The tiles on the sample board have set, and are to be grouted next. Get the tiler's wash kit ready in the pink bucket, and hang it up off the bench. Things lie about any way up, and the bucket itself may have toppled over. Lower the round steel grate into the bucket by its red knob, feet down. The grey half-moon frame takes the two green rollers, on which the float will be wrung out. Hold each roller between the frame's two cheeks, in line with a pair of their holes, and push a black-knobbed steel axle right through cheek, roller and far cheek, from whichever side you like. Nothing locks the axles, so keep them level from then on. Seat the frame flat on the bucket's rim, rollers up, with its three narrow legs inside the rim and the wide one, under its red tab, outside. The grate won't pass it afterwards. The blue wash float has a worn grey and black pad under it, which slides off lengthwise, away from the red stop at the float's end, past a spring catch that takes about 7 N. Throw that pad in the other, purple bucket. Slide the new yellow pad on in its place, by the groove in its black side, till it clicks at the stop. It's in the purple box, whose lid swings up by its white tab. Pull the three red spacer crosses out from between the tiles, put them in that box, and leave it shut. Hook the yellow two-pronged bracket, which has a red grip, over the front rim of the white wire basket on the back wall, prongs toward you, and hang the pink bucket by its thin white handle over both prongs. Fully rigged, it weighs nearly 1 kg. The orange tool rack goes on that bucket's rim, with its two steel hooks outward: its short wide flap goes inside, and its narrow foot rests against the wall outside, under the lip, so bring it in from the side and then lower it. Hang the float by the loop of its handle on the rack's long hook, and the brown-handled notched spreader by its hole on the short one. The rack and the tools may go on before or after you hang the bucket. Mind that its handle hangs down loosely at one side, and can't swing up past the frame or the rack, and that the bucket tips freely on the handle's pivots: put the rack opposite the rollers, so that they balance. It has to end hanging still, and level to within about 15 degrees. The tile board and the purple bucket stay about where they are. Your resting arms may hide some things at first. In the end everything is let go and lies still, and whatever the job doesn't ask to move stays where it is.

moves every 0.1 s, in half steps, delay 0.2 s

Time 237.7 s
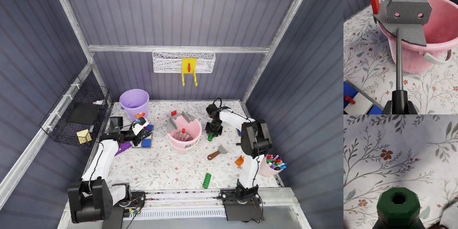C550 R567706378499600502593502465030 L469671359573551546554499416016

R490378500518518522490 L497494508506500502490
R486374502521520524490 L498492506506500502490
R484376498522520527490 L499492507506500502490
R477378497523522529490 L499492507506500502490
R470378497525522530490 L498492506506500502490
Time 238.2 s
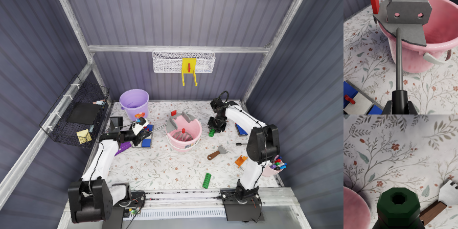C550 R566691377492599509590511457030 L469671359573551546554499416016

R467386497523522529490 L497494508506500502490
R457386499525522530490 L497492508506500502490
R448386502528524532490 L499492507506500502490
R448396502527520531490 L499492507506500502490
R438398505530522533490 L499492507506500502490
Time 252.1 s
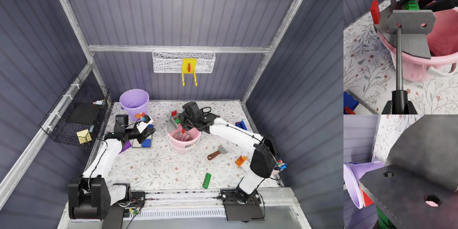C550 R513668382461569561540572444030 L475670362573549548554502416016

R492416504519500518490
R492416504519502518490
R492416504519502518490
R490416503519502518490
R492416504521502519490
R492416504521502519490
R492414504521502519490
R491414505521502519490
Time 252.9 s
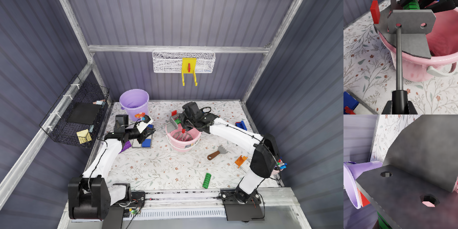C550 R513669382461569561541572444030 L475670362573549548554502416016

R491412505521502519490
R491412505521502519490
R500500500500500500490
hold
R497496500
R492474501508500506490
R488450509513500513490
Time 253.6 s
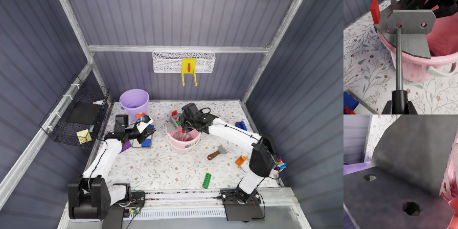C550 R514674381464573557544568441030 L475670362573549548554502416016

R486442512515500514490
R484440510515500514490
R484440510515500514490
R484440510516500515490
R483438512516500515490
R485438513516500515490
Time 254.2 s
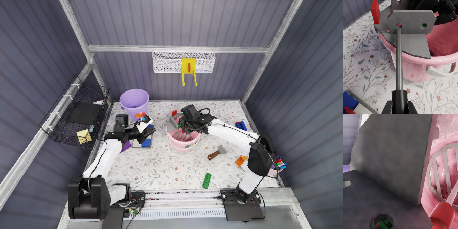C550 R515676380466576555546565439030 L475670362573549548554502416016

R485438513516500515490
R483438512516502515490
R483438512516502515490
R485438513516502515490
R485438513516502515490
R483438512516502515490
R483438512516502515490
R485438513516502515490
R485438513516502515490
R485438513516502515490
R483438512516502515490
R485438513516502515490
R485440513516502515490
R500500500500500500490
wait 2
R496488502
R492476507508500506490
R492476507508500506490
R493476505508500506490
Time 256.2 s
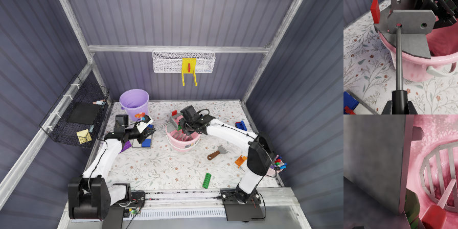C550 R515679379468578553548562438030 L475670362573549548554502416016

R493476505508500506490
R493476505508500506490
R493476505508500506490
R493476505507500508490
R495476506505500507490
R495476506506500505490
R493476505506500505490
R493476505505500507490
R493476505505500507490
R495476506505500507490
R493476505505500507490
R493476505505500507490
R493476505505500507490
R493476505505500507490
R493476505505500507490
R495482503505500504490
R500496500502500501490
R501502498498500499490
hold
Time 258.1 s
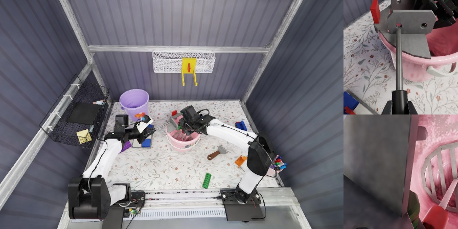C550 R515679379467578553548563438030 L475670362573549548554502416016

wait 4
R500498500
R499494502500500500490
R496488505
R494484508500502503490
R493480509
R493482509499504504490
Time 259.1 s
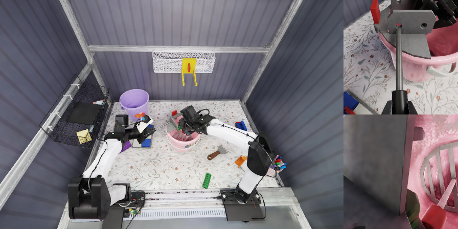C550 R515678379467578553548562438030 L475670362573549548554502416016

R493486509498504503490
R494492511496506502490
R494494511495506503490
R494500511493506502490
R494504511493506502490
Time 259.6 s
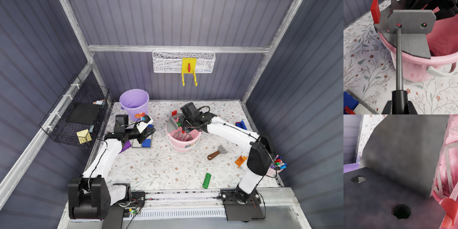C550 R514673380466576555546564439030 L475670362573549548554502416016

R494504511493506502490
R495504513493506502490
R493502515493506502490
R491504518494504501490
R491506521494504501490
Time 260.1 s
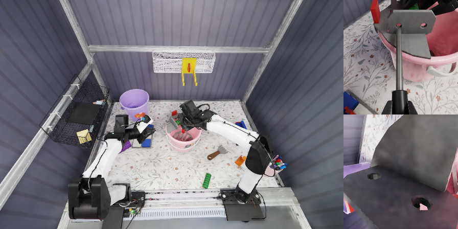C550 R513671382466576555544564438030 L475670362573549548554502416016

R491510521493504499490
R492510519493504499490
R492510517494502501490
R492510517494502501490
R493512515494502501490
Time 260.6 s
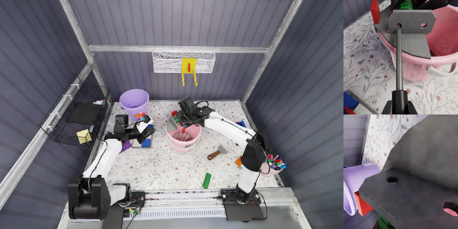C550 R511669385466577555544564437030 L475670362573549548554502416016

R490512515
R494516511494502501490
R495516509493502499490
R497516508494502501490
R497516508
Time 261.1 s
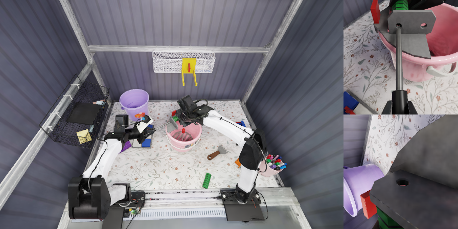C550 R510668386467577555544564437030 L475670362573549548554502416016

R498516506
R498516506
R498516506
R498516506
R498516506
R496510505
R498506503
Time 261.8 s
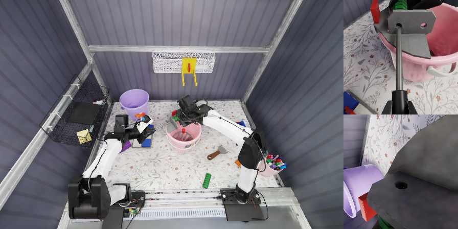C550 R510670387467578553543563436030 L475670362573549548554502416016

R498504503
R498504503
R498504503
R498504503
R498504503
R498504503
R498504503
R498502503
hold
R499496502
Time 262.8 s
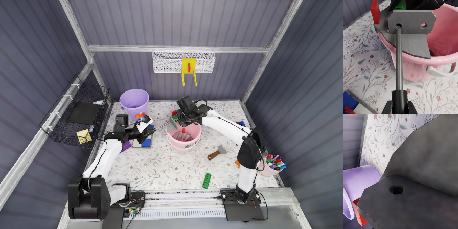C550 R510671387467578553543562435030 L475670362573549548554502416016

R499496502
R496496502500500500509
R494496501
R496498499
R498500496
R498500496
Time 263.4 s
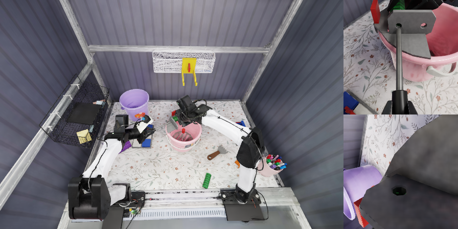C550 R510670387467578553543562435030 L475670362573549548554502416016

R498500496
R498500496
R498500496
R498500496
R498500496
hold
L502500501
L504500501497498498490
L504500501495498496490
L507500501491496495490
L509500502491496495490
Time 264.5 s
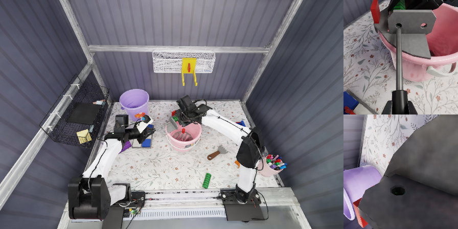C550 R510671387467578553543562434030 L475670362573549548555501416016

L512498501489496494490
L510498503489494494490
L509496505492494494490
L509494505495494496490
L508494509
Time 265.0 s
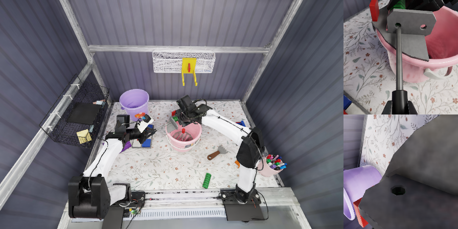C550 R510671387467578553543562434030 L476671362573550546556494417016

L506494512503498502490
L506494515509502505490
L506494518512504507490
L508494519515506510490
L506492518515506510490
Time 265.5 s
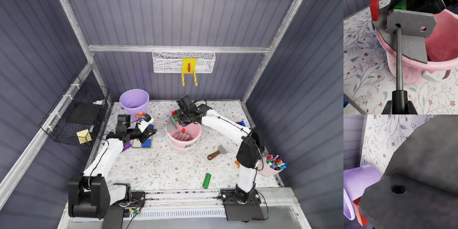C550 R510671387467578553543562434030 L477671362574550546557492418016

L508492516514506508490
L507492513512506507490
L507494511511504506490
R497500498 L508494509508504506490
L505494507506502505490
